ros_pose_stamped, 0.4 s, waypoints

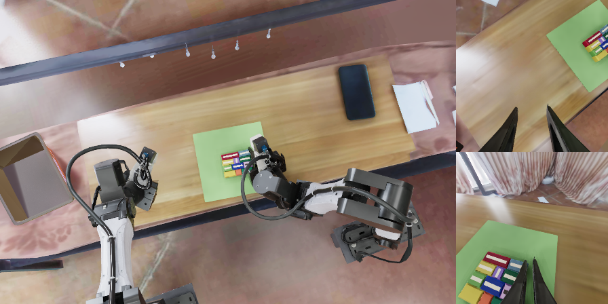R 324 -66 35, 87 12 -48, 12 -99 -3, 7. L 334 221 80, 35 -37 -86, -71 -71 2, 41. Camera 79 91 1304, 20 -7 -98, -35 -94 0
right_pose: {position: {x: 0.3236, y: -0.0664, z: 0.0352}, orientation: {x: -0.859, y: -0.042, z: -0.509, w: 0.043}}
right_gripper: {position: 0.0068}
left_pose: {position: {x: 0.3340, y: 0.2214, z: 0.0802}, orientation: {x: 0.893, y: -0.366, z: 0.240, w: 0.108}}
left_gripper: {position: 0.0410}

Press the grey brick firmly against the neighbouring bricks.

right_pose: {position: {x: 0.3145, y: -0.0822, z: -0.0001}, orientation: {x: -0.870, y: -0.053, z: -0.490, w: 0.008}}
right_gripper: {position: 0.0058}
left_pose: {position: {x: 0.3315, y: 0.2194, z: 0.0725}, orientation: {x: 0.891, y: -0.376, z: 0.226, w: 0.119}}
left_gripper: {position: 0.0400}
